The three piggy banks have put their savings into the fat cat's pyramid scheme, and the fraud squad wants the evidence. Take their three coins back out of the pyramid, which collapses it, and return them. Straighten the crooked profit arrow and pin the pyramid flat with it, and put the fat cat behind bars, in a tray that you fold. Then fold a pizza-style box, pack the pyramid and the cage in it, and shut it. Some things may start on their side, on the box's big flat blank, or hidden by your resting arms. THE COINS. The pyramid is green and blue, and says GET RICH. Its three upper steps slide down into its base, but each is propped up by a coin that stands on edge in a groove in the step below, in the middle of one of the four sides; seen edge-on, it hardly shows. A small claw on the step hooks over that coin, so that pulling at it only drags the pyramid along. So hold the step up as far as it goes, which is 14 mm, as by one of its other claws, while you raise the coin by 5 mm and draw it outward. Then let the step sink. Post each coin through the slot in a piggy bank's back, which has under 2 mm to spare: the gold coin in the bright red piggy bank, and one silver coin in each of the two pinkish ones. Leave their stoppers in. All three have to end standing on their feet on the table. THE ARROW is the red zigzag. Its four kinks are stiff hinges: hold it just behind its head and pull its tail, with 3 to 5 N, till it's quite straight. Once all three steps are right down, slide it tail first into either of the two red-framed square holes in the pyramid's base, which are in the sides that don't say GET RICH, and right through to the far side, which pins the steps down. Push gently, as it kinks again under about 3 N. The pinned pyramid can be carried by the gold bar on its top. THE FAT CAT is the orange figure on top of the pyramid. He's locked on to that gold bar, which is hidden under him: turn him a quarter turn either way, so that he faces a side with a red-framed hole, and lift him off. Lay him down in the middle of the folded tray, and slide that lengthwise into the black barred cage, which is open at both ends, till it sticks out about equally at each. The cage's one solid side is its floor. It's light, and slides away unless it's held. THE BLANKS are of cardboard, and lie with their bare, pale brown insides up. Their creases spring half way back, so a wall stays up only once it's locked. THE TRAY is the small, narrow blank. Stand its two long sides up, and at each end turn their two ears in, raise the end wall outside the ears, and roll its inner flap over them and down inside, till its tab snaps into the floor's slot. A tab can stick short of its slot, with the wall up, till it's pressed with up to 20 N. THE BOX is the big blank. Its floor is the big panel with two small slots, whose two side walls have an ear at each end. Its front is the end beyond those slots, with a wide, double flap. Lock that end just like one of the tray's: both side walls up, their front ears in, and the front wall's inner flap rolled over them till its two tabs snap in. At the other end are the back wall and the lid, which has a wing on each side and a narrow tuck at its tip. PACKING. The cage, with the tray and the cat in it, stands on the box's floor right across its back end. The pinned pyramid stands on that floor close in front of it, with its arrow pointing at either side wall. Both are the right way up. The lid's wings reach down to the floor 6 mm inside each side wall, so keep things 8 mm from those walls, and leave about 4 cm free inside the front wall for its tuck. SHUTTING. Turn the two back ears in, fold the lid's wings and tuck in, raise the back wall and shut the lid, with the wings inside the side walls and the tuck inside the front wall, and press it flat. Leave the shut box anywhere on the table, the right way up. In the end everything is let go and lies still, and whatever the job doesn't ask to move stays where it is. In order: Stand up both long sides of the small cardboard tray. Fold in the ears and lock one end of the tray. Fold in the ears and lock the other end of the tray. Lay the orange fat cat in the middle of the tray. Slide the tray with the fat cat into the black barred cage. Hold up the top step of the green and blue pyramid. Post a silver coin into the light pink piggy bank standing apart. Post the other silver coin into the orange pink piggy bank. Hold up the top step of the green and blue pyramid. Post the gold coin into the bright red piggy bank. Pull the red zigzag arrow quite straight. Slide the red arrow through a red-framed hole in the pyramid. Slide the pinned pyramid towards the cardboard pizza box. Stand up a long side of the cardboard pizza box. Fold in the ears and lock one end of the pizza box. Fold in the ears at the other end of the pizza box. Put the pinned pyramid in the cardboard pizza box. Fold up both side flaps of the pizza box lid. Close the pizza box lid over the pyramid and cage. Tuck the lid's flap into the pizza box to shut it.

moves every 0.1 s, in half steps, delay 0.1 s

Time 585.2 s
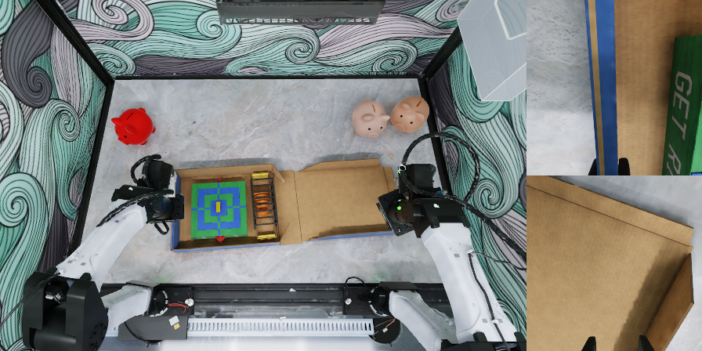C569 R583696301507595529543523413026 L433712305498599515600501506009

R526486556539450492500 L499506506498494497492
R526484556541448491500 L499506506498494497492
R524482560544448491500 L499506506499494498492
R522480561544446491500 L499506506499494498492
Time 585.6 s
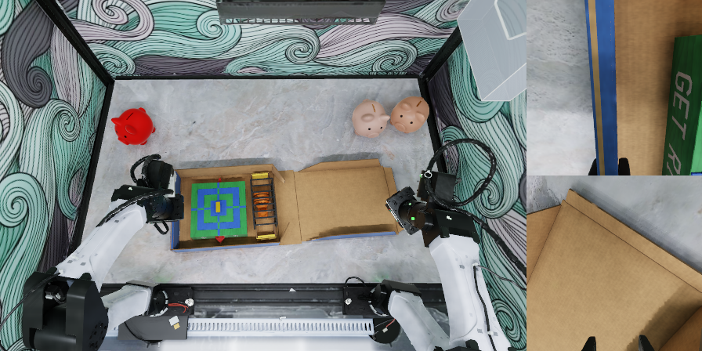C569 R588697306502590545559535427026 L433712305498599515600501506009

R522476561547446492500 L499506506499494498492
R521474562547444492500 L499506506499494498492
R520476561547444492500 L499506506499494498492
R518478559545444490500 L499506506498494497492
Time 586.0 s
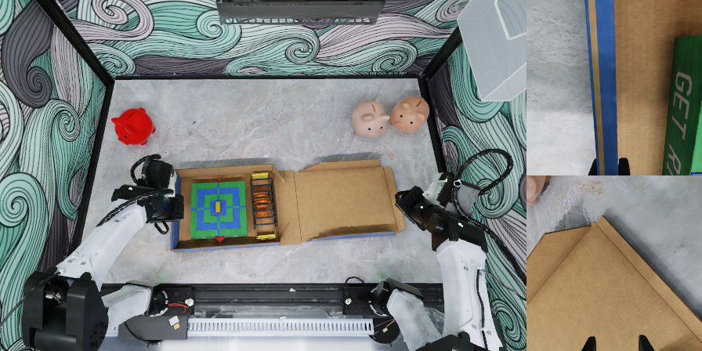C569 R594697311494581559573544447026 L433712306498599515600502506008

R518476559548444490500 L500504503498494497492
R517474558550444489500 L501500502498492497492
R516472556550444489500 L503498500499492496492
R513476553548446490500 L502498499499492496492
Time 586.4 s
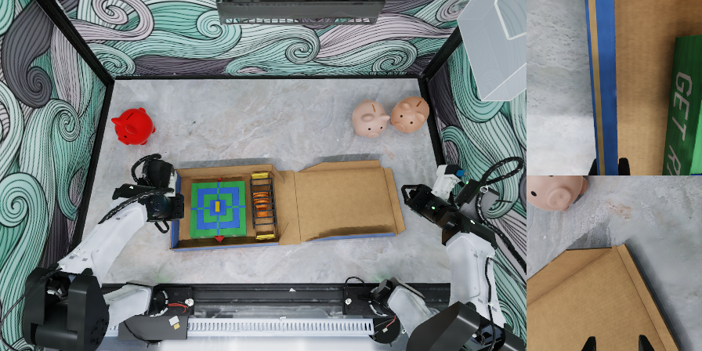C569 R599698317481571568582549472026 L432713306498599514600502505008

R514476550548450490500 L502498499498492497492
R514480547545456490500 L502498499498492497492
R516480546543462490500 L502498499498492497492
R511494540535470490500 L502498499499492496492
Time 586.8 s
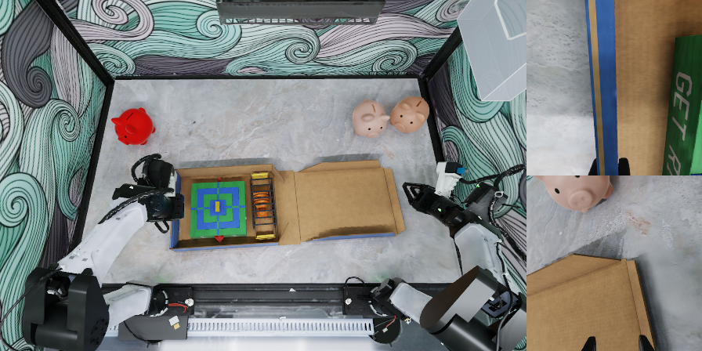C569 R602701320469561573586551494026 L432713306498599514600502505008

R507510535529478492500 L503498500499492496492
R504516528522486493500 L503498500499492496492
R502522519519490495500 L502498499499492496492
R500518513516492498500 L502498499498492497492
